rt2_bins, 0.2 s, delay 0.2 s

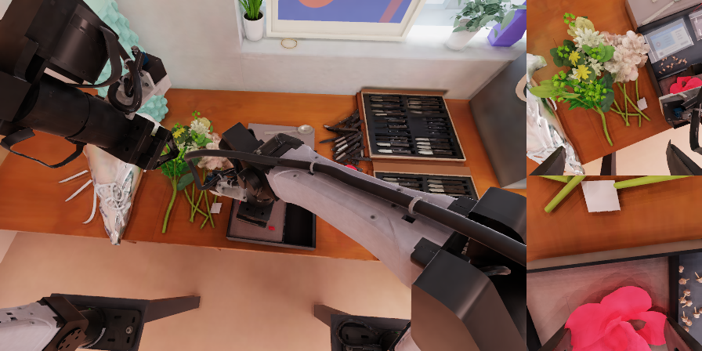R 268 -18 48, 4 20 -98, 98 -18 0, 69. L 307 146 242, 34 -16 -93, -42 -91 0, 78. Camera 98 -66 572, 43 6 -90, 6 -100 -3

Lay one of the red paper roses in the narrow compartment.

0 128 128 140 133 123 127 61 128 128 128 128 128 128 37
